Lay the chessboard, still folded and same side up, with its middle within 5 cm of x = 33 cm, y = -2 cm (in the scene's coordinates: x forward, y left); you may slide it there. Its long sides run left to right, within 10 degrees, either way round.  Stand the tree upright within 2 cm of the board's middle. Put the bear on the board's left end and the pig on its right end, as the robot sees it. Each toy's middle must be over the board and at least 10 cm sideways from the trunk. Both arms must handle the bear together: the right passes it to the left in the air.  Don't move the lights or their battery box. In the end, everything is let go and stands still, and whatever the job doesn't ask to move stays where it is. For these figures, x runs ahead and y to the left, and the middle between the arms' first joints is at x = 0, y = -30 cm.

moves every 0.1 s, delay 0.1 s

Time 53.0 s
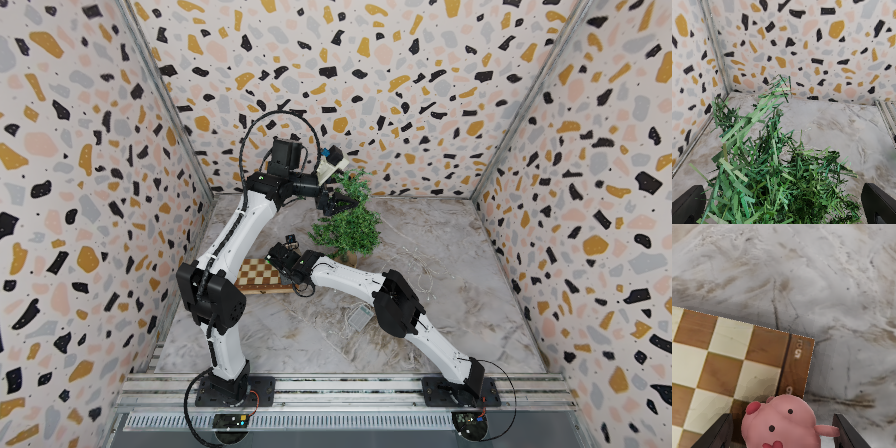C551 R475711370486583554596499527064 L519627379595527515516499401091

R502497494 L506513513500499500460
R503492492 L504512512499499500460
R505481486 L504513512498500501460
R506470480499499500500 L503513511498500501460
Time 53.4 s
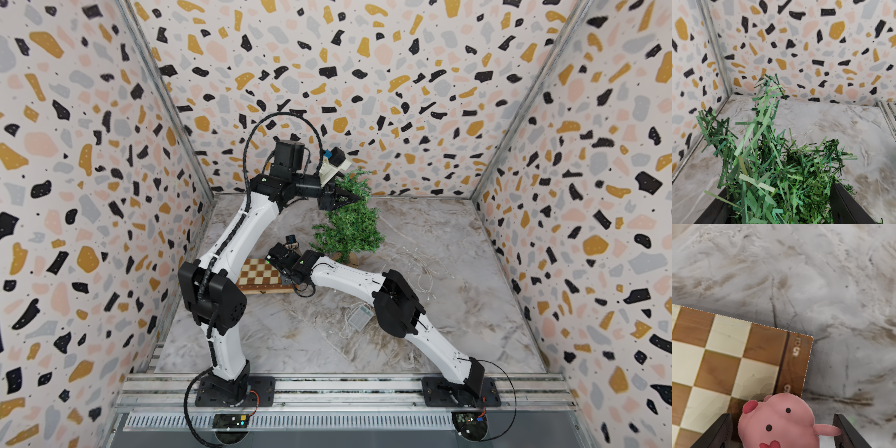C551 R476712370487584553596498527064 L520627380595526516516500401045

R509463474502497502500 L503513511498500501460
R511457470506495504500 L503512511499500501464
R510458466511491508500 L503512510499500501467
R506460468516487512500 L503512510499500501469
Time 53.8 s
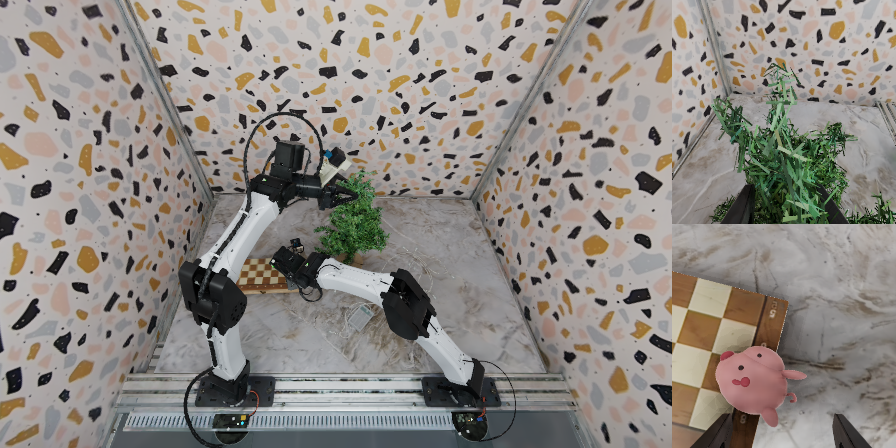C551 R483707361488584553595495530064 L520628380595526515516499401031

R506465469520485514500 L503511510499500501470
R505466471522483516500 L503512510499500501470
R495466483518488516500 L503512510499500501471
R494464483519487518500 L503508510
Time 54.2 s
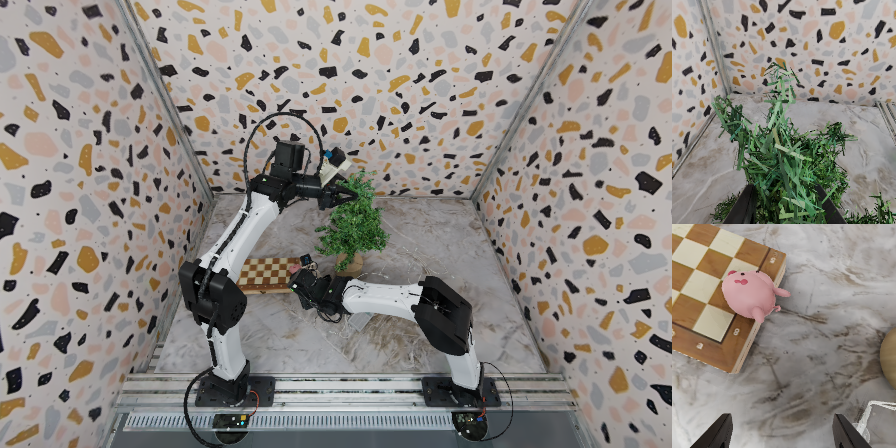C551 R492706349476576560589494544064 L520628380595526515516499401030

R496464481520486519500 L503505510
R501471481516488515500 L503505510
R499467478517487517500 L502495509
R499465477518486520500 L502485509
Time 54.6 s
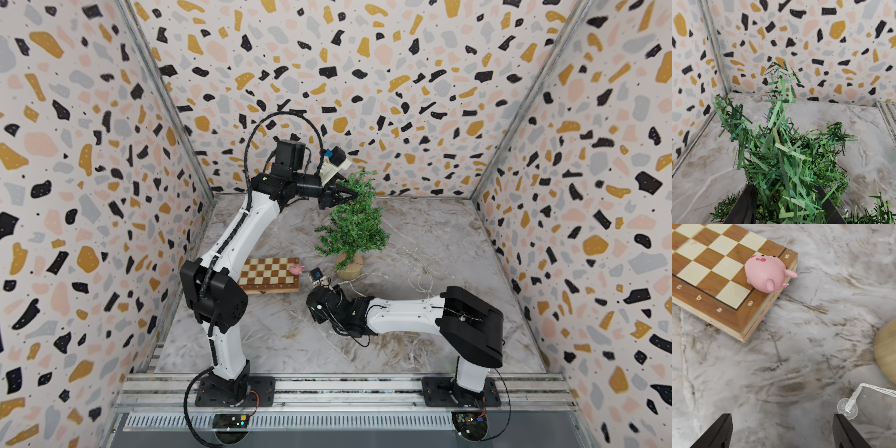C551 R496703342459563566583496555064 L520628381595528515517497401029

R502470479515488517500 L502484508
R502468478515487518500 L500476502503501499490
R499466479515487520500 L499472497504502498490
R502471477513487518500 L499471496504502498490
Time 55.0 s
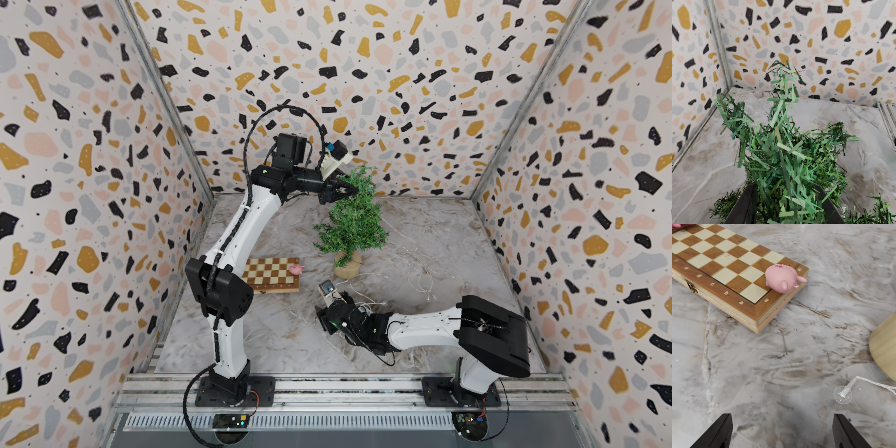C551 R503703335447551568577495564064 L520623381594529516518495402029

R499471478512487518500 L498473496504502498490
R495469481510488518500 L497480495504502498490
R496471481509488517500 L497485495503502498490
R495472482508489516500 L497487497503502498490
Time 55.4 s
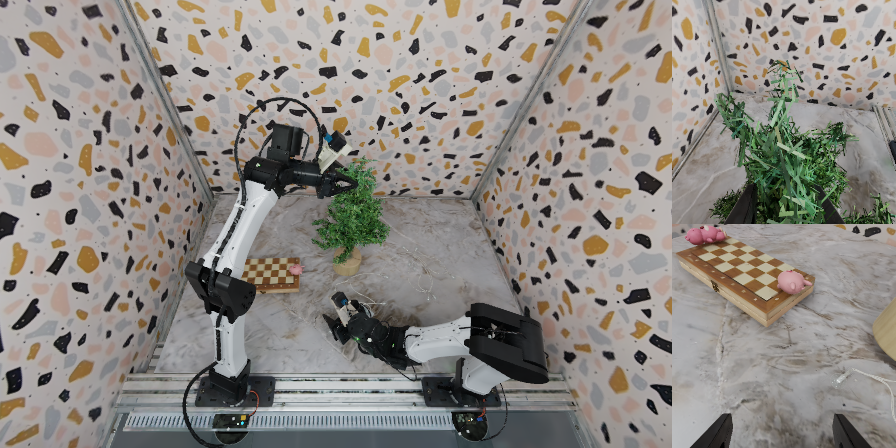C551 R506701331439542567572495569064 L519619380594530516518495402029

R494474484507490515500 L497484497504502498490
R492476486505492513500 L497481497506502497490
R493476487504492512500 L498481498507502497490
R494478486504492511500 L498485499506502497490
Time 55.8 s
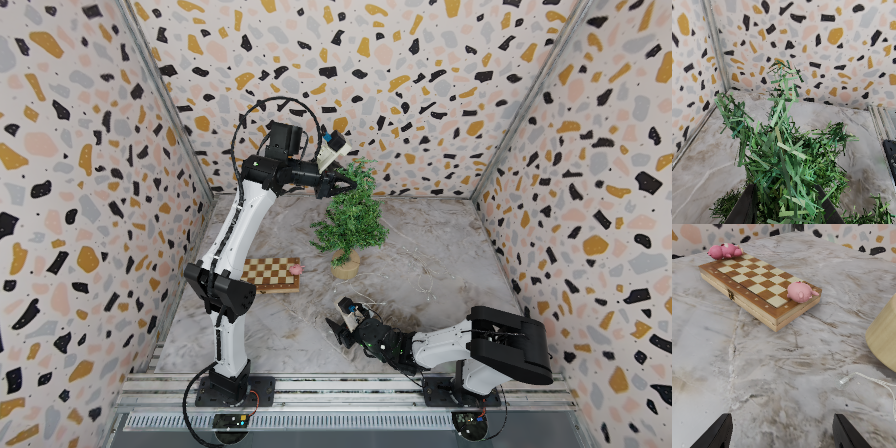C551 R507700329433536565569496572064 L518618378594531516518494402029

R497480485504492511500 L497483498506502497490
R497481486504493510500 L497482498507502497490
R494481488503494510500 L498481498507502496490
R492480490502495509500 L499483500507502496490
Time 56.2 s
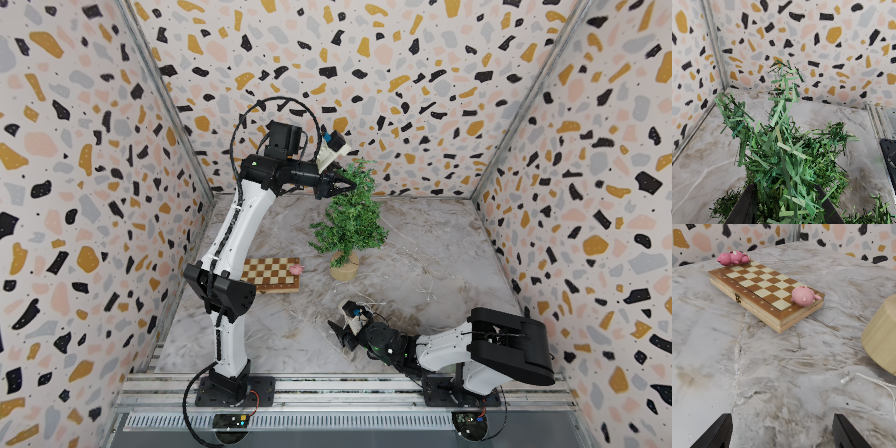C551 R509699327431532564567496574064 L518617377594531515518493402029

R492481492502495508500 L499484500507503496490
R493484492501495507500 L499484500507502496490
R493485492501495507500 L499484500507502496490
R494485493501496506500 L499484501507502496490
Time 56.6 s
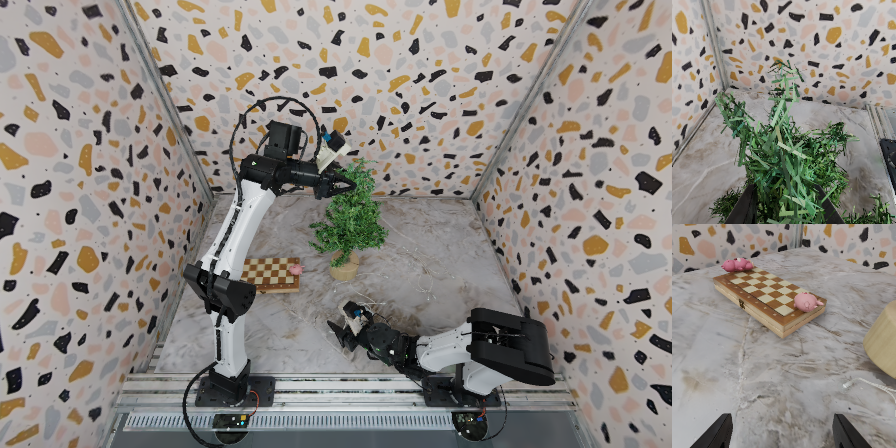C551 R508698327429530564566497575064 L518617377594531515518493402029

R494486493501496506500 L499484500507502496490
R495486493501496506500 L499484500507502496490
R495486493501496506500 L499484500507502496490
R495486493501496506500 L499484500507502496490
R495487493501496506500 L499484501507502496490
R494486493501496506500 L499485500507502496490
R495488494501497505500 L499485500507502497490
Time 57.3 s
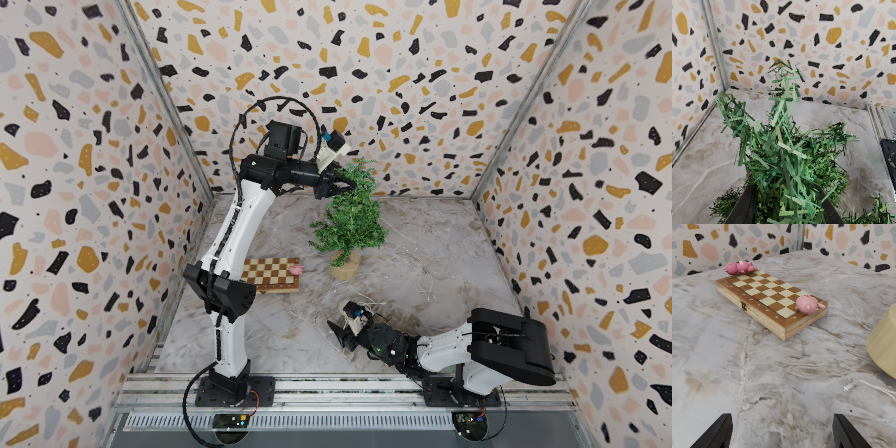C551 R508697327428529564566498575064 L518617377594531516518494402029

R495490494500497504500 L499486500506502497490
R495490494500497504500 L499487499505502497490
R495490494500497504500 L499491500504502497490
R496491494500497504500 L500493500503502498490
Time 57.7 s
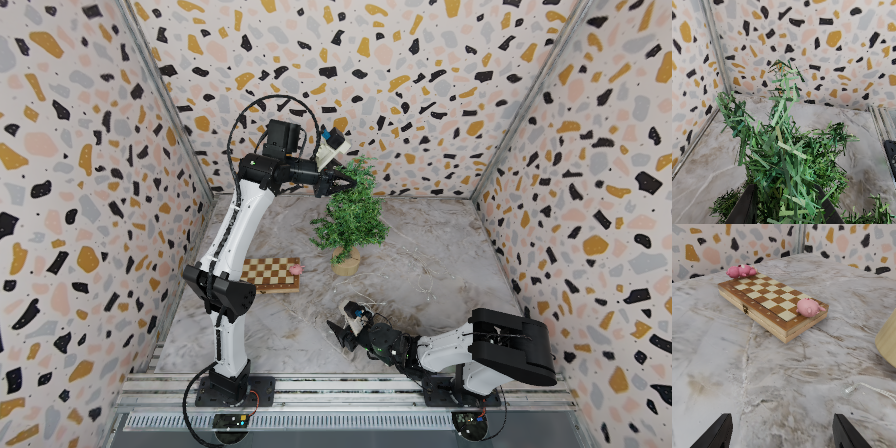C551 R508697327428528564566498575064 L518615377594530516518496402028

R496492495500497504500 L500493500503502498490
R496492495500497503500 L500493500503502498490
R496492495500497503500 L500493500503502498490
R496492495500498503500 L500493500503502498490
R496493495500498503500 L500495501502502498490
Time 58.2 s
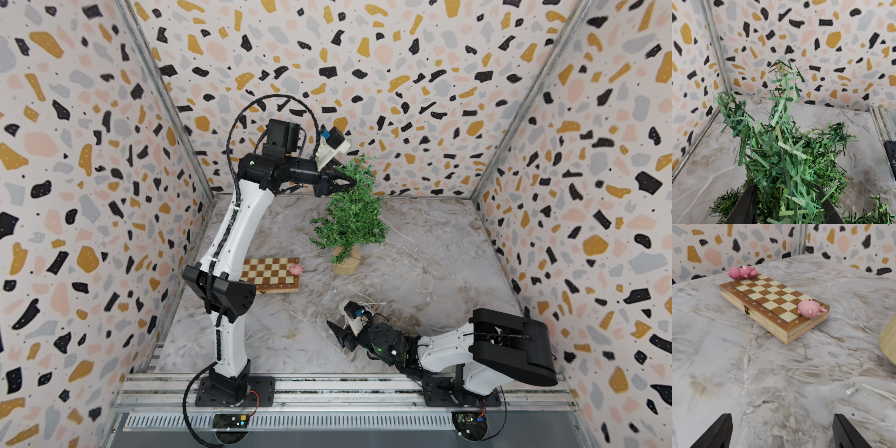C551 R508697326428528563565498576064 L517613376595528516517498402028

R496493495500498503500 L500499502
R496493495500497503500 L501503503
R496493495500497503500 L501504503
R496493495500497503500 L501503503
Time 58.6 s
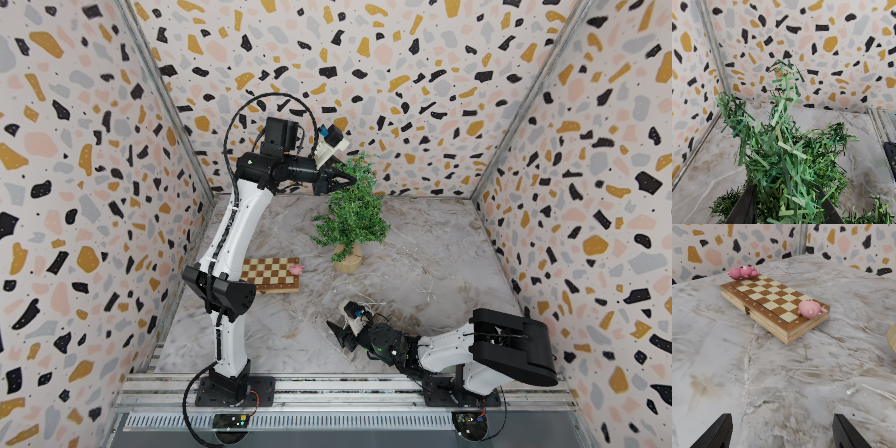C551 R508697326428528563565498576064 L517613377595527516517498401028

R496493495500498503500 L501503503
R496493496500498503500 L497503503500499500490
R496493496500498503500 L493502504500497500490
R496493495500498503500 L485501504500493500490
R496493495500498503500 L477497502501490500490
R496493495500498503500 L466488497502484500490
R496493495500498503500 L457478496505480500490
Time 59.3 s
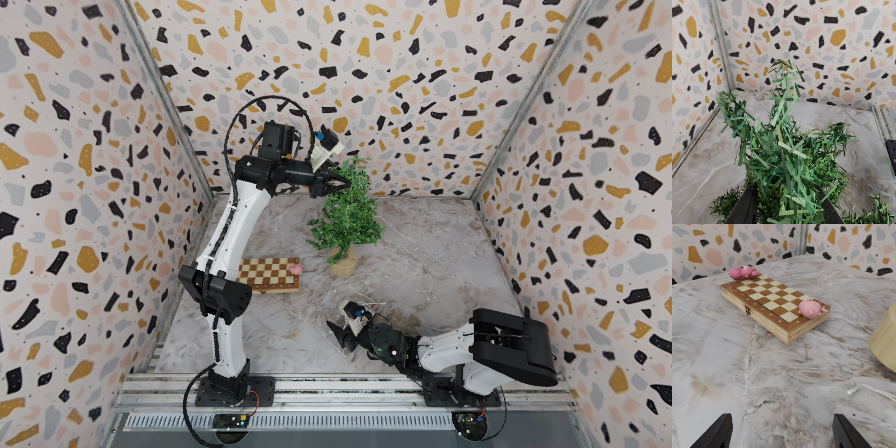C551 R508697326427528563565498576064 L510616378593530523525494403028

R496493495500498503500 L452476496505477500490
R496493495500498503500 L451478499505475500490
R496493496500498503500 L464487503503480501490
R497493497500498503500 L464492505501479501490
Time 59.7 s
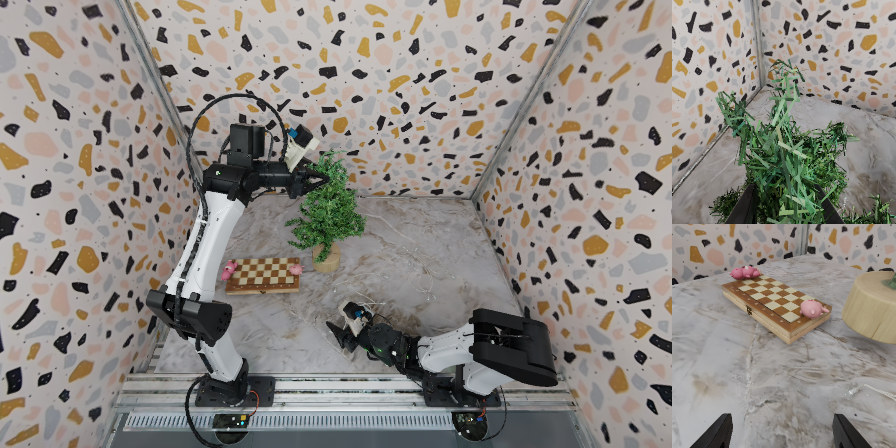C551 R507696326427528562565498576064 L497611376587529540542498409028

R498494498500499503500 L461495507500478501490
R498495498 L465497505500480501490
R498495499 L461493503501479501490
R498496498 L459491501502478501490
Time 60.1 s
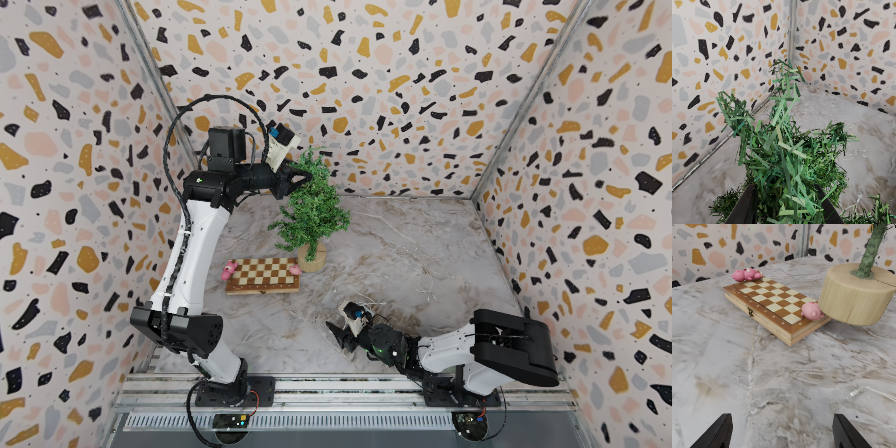C551 R507696325427527562564499576064 L487611378579531553557498418028

R498496498 L464492501502481500490
R498496498 L460493501502479501490
R498496499 L457493501502477501490
R498496499 L463495501501480500490
